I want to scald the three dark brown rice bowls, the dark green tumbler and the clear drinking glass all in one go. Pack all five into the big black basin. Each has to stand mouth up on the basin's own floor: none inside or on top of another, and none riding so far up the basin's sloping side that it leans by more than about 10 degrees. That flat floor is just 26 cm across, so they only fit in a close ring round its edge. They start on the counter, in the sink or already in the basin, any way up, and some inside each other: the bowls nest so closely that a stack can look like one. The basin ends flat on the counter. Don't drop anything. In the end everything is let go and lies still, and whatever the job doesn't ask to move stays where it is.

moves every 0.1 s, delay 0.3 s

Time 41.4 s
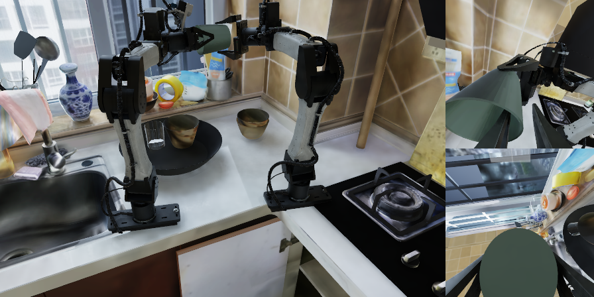C532 R489573540409513540507599486089 L485568526589500546544466417033

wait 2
L500499499501500500466
L500499499501500500466
L500499499500500500488
L500499500502500500494
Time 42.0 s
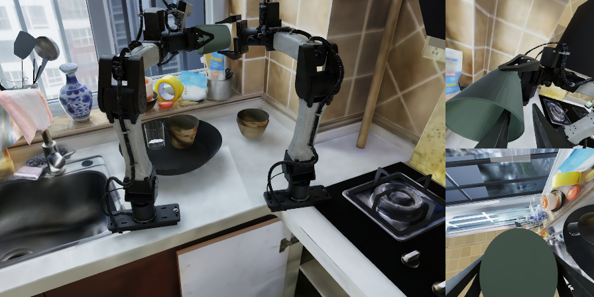C532 R489573540409513540507599486089 L485569526588501547544466417023

L500499500502500500494
L500499500502500500494
R500501500499500500514
R500501500499500500505
hold
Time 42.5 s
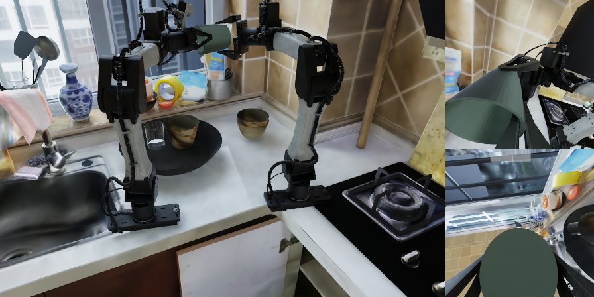C532 R489573540409512539507599486089 L485569526589500546544465417006

hold
R512500495
R523498489
R534498484499500498500
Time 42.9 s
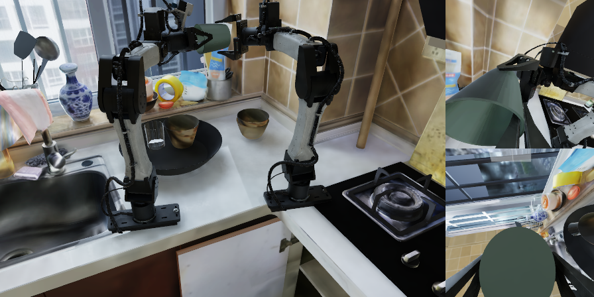C532 R489573540409512539507599486093 L486568526589500546544467416005

R541498480500500496500
R541505477500500492500
R539511476501499488500 L499503500
R530511477501498488500 L499504499497500500495
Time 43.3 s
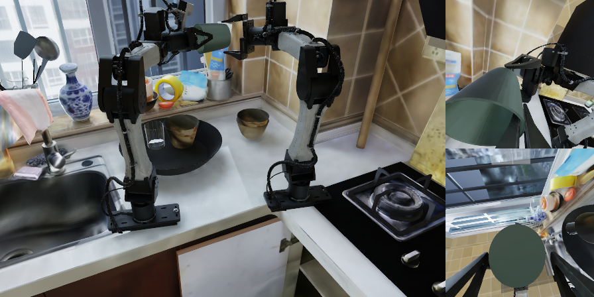C532 R496572540410513542507599485093 L486568526589499546543468416005

R522518483501497486500 L496513496494498504495
R516523488502497484500 L492521493491497507495
R514525492503497483500 L490526490489496509495
R515532499502498481500 L485529485488495511495
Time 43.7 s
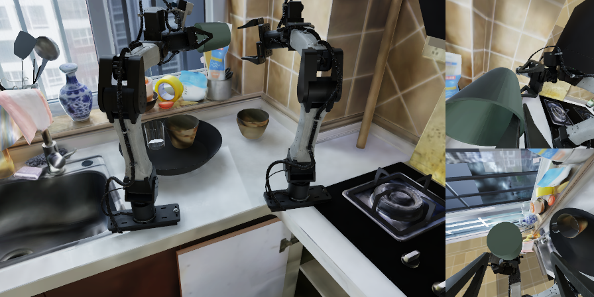C532 R509577537414523545516597481093 L486568526589499546544468416005

R517538505501500479500 L482530481487494513495
R517538508500500480500 L482531480487494513495
R519539508500500479487 L482533479486494514495
R521539510500500478487 L482534478486495515495
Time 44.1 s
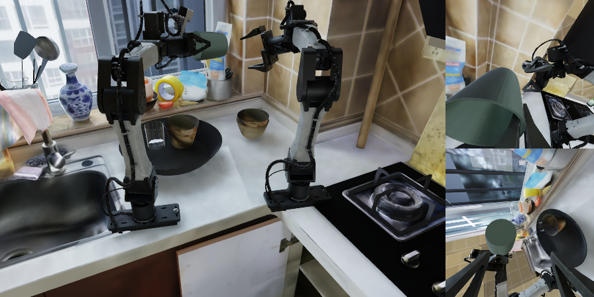C532 R513586535417536542531593482093 L483575525586510549549464421005

R520535509501500479493 L482531478487495514495
R521536510501500478489 L481529476487496515495
R522537510500500478489 L480526474487496515495
R521536509499500479494 L481521475489497514495
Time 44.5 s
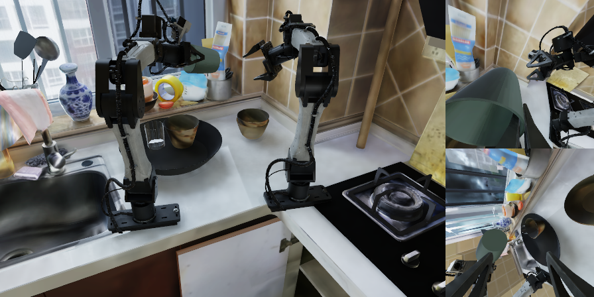C532 R518599537425552541548585479081 L478586522580528553560461430005

R522540509498499479489 L481518474489497514495
R524542509497499478489 L480517474489497514495
R522540507497499479495 L481513474491497513495
R523544507495499478490 L480515474490497513495
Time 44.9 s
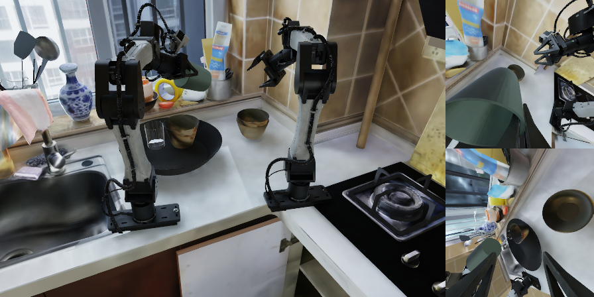C532 R523610540436565541563575479068 L472597518572547552569461439005

R524547506495498477490 L479516473489497514495
R523544505495498479494 L481514474489498513495
R524546505494498478489 L480516474488498513495
R525544507495498478489 L479516474487498513495
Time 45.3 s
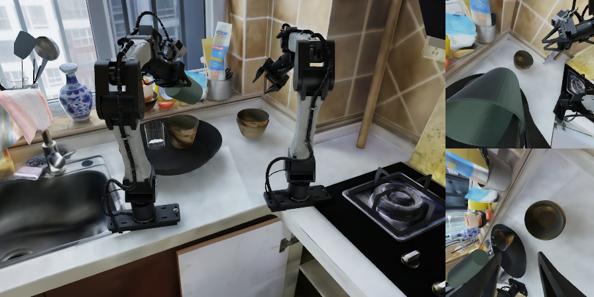C532 R529620544449576540576562478053 L466605513561562549577465447005

R523540508496498479494 L480514476488498512495
R522540508496497479493 L477519475486497514495
R522538509497497480493 L474523474484497516495
R517528507498497484500 L479519477486497512495
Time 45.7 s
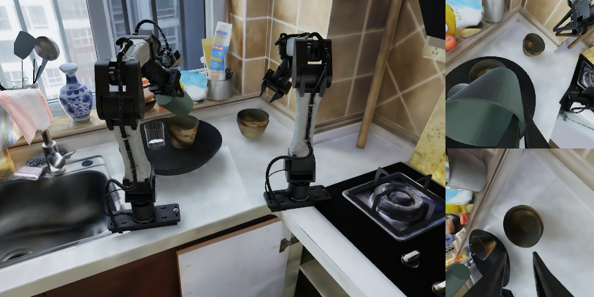C532 R535632545464587535585546475040 L460613508550575544584471454005

R511519504499498489500 L478524477483497513495
R506510502500498493500 L476530477481497514495
R503507501500498495500 L481526479482498511495
R502506499499498496500 L479531480481497513495
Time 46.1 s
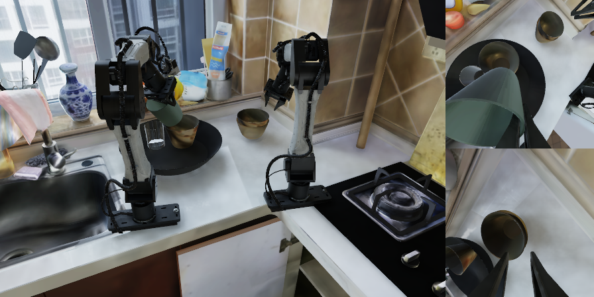C532 R540641547477592532591532475033 L454618504537585538589479460005

R501506499499498496500 L477535482479497514495
R501506498498498497500 L481531482481497512495
R501505499 L483532487481498511495
R501504499 L485528490483498511495
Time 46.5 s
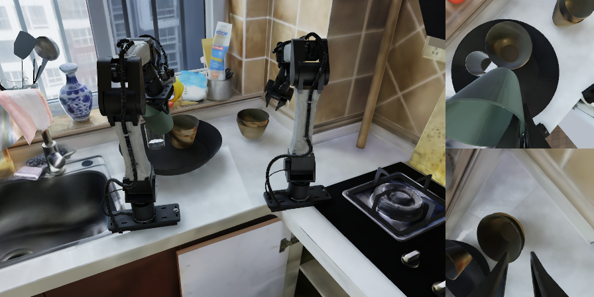C532 R541642548480592533593529476033 L447626503523593529593487466005

R500502499 L486527493484498510495
L487523494486498509495
L492513493490498506495
L494508495492499505495
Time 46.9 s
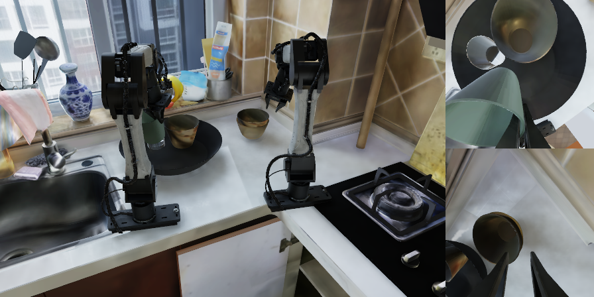C532 R541643548482593531594526477033 L442635504511598518595495470005

L495507496492499505495
L496507498492499504495
L497506499493499504495
L498502500495498503495
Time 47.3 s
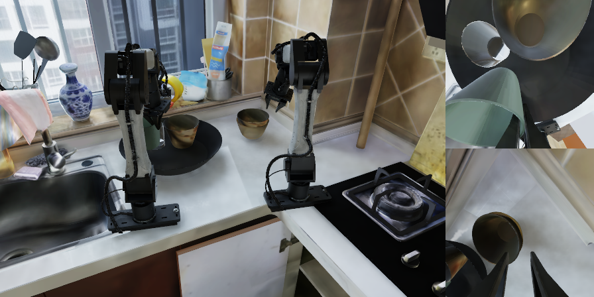C532 R542643548482593531594526477033 L438641504504599510596499471005

L498501500495498503495
L498501500495498503495
L499500499495499503495
L501498497495499502495
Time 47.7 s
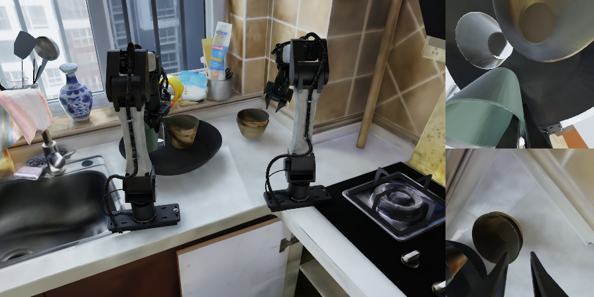C532 R541643548482593531594526477033 L437644505500600506596501471005

L502496496496499501495
L502496495496498500495
L502496494496498500495
L502496494496499500495
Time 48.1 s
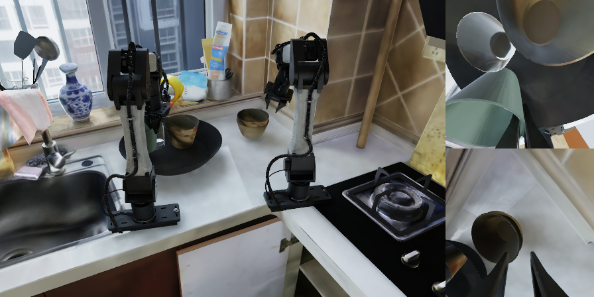C532 R541643547482593530594526477033 L436645506498600505596504471005

L502497495496499500495
L502498493496499500495
L502499493496500500495
L501500494
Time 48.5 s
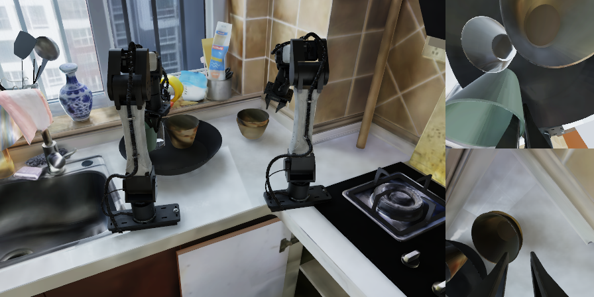C532 R541643547482593530594526477033 L436645507497600506596504472005

L500500495
L500501496
L500501498
L499500499
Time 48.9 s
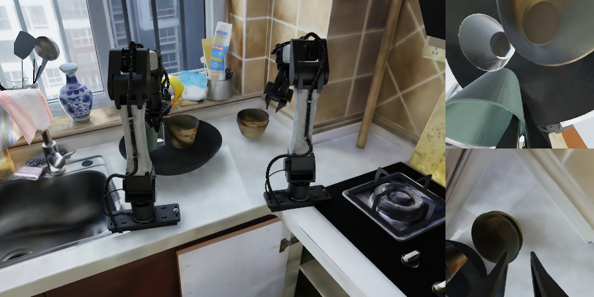C532 R541643547482593530594526477033 L437644506497600503596503473005

hold
hold
hold
hold
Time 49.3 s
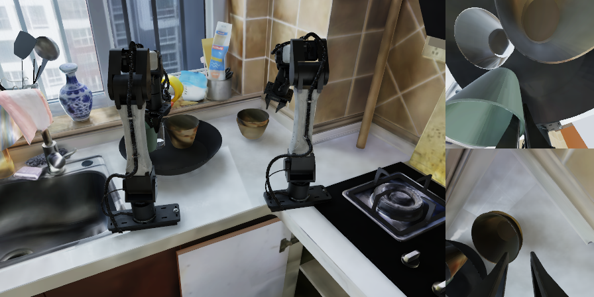C532 R541643548482593531594526477033 L437644505497600502596503473005

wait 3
R499506502501500500500 L500509499501500497495
R498511504502501500500 L500517497501500494495
R498512504 L501518497501500494495
R497518503 L502519499501500494495
R497523501 L504516504503501495495
R497525500 L505517505503501495495
R498521500 L504516503502501496495
R499518501 L503513503502501496495
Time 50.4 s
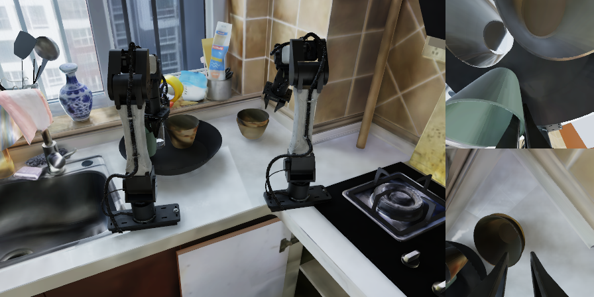C532 R540644549481593533594527478033 L436648504499600500596501473005

R500516501 L502511504502501496495
R500517500 L502510504501501496495
R500518499 L502511504501501497495
R500518498 L503512505501501497495
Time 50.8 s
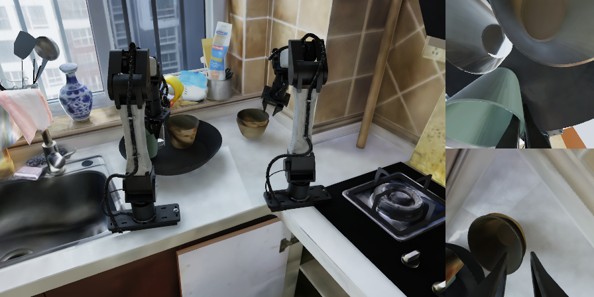C532 R539648549481593532594527478033 L436650505500600502596500473005

R501515498 L502511505502501497495
R502512498 L502510505502501497495
R502510498 L502509503501501497495
R502510498 L503509502501501497495
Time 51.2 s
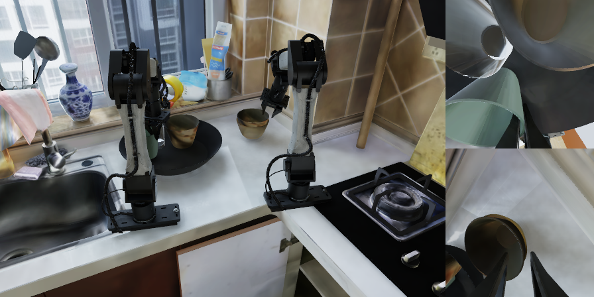C532 R538650550481593532594527478033 L436651506501600501596500473005

R502511497 L503508501501501497495
R503509497 L503507502501501497495
R502505499 L503507501501501497495
R501501501 L502506500501501497495
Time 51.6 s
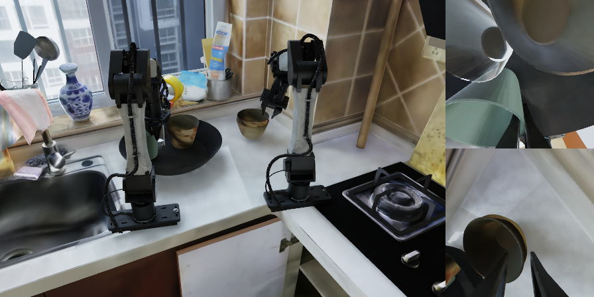C532 R538651550481593533594527478033 L436652506501600501596500473005

L501505499
L501502500
hold
hold
